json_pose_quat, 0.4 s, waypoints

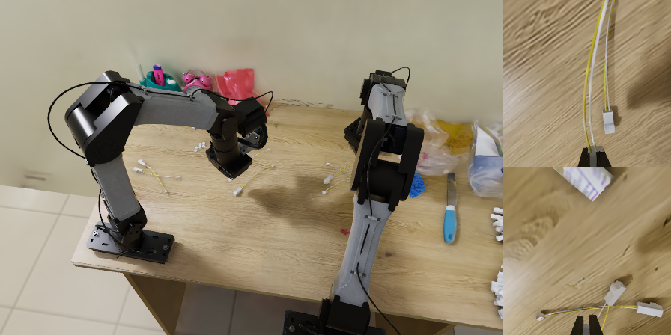R 455 -169 63, 6 -1 -100, -41 -91 -2, 6. L 255 109 59, 9 -5 -99, -36 -93 2, 6. Camera -244 -178 874, 53 25 -81, 43 -90 0
{"right": {"position": [0.455, -0.169, 0.063], "rotation": [0.004, -0.977, 0.212, -0.032], "gripper": 0.006}, "left": {"position": [0.255, 0.109, 0.059], "rotation": [0.017, 0.982, -0.181, 0.047], "gripper": 0.006}}

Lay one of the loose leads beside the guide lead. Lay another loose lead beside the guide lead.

{"right": {"position": [0.456, -0.169, 0.063], "rotation": [0.005, -0.977, 0.212, -0.033], "gripper": 0.001}, "left": {"position": [0.254, 0.110, 0.050], "rotation": [0.012, 0.983, -0.179, 0.035], "gripper": 0.003}}
